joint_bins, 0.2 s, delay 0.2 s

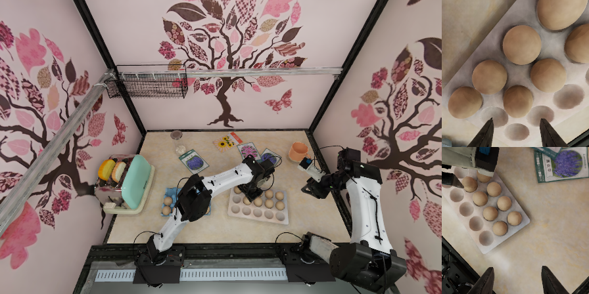R joints -21 64 67 -80 -25 -62, 211 -308 221, 33 34 -88, 70 -71 -1, 49. L joints -58 131 117 -73 1 -4, 236 -84 84, 3 -4 -100, -82 -58 0, 50. Camera -131 43 888, 64 0 -77, -1 -100 -1

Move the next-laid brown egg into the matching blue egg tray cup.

128 128 128 128 128 128 132 128 132 128 129 127 128 133
